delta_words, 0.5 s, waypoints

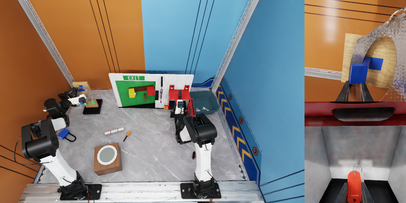R 155 759 610, -1 -6 100, 100 1 1, 20. L -493 647 636, 19 -6 98, 12 99 4, 19. Camera 888, -1 77 64, 100 1 0

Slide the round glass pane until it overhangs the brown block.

R tipaway 0 open 19 L right 1 down 4 tipnear 1 open 14
